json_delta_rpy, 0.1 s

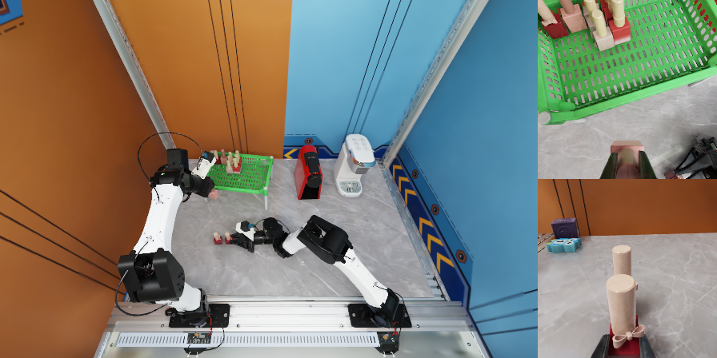R 270 221 30, 0 99 -12, 100 -1 -2, 22. L 391 290 242, 57 -29 -77, -45 -89 0, 16. Camera -124 66 892, 64 0 -77, 0 -100 -1

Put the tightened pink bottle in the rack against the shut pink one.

{"right": {"grip": 0.00}, "left": {"position": {"x": 20.7, "y": -3.5, "z": -1.7}, "rotation": {"roll": 0.1, "pitch": 0.4, "yaw": 2.2}, "grip": 0.00}}
